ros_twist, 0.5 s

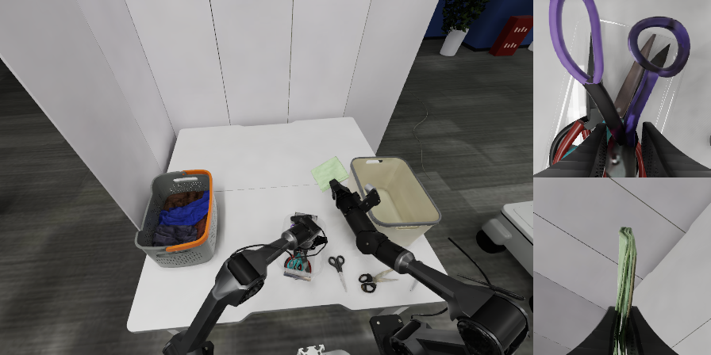R 404 -173 355, 98 19 -3, 7 -50 -86, 6. L 336 -80 74, 21 -5 -98, -5 -100 4, 25. Camera -94 70 936, 69 -3 -73, -7 -100 -3

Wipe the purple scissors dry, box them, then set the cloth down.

right_twist: {linear: {x: 0.000, y: 0.000, z: 0.000}, angular: {x: 0.00, y: 0.00, z: 0.00}}
right_gripper: {position: 0.000}
left_twist: {linear: {x: 0.000, y: 0.001, z: 0.061}, angular: {x: -0.06, y: -0.06, z: 0.00}}
left_gripper: {position: 0.041}
